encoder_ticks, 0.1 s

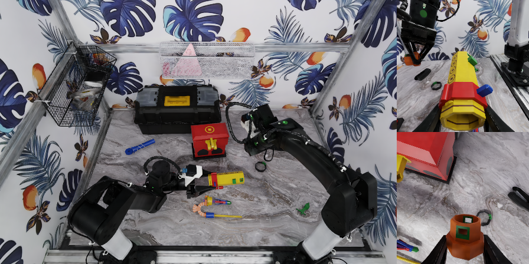R joints 24 97 87 -55 3 -2, 375 -147 190, 40 12 -91, 41 -91 6, 43. L joints -29 93 24 64 57 9, 234 14 178, 8 -100 -5, -99 -7 -8, 48. Camera -122 54 900, 63 1 -78, 1 -100 0
2320,3148,3034,1425,2083,2027,43,1719,3101,2324,2771,2693,2148,48

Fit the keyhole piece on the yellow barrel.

2361,3008,2917,1474,2084,1745,0,1719,3101,2324,2771,2694,2148,38
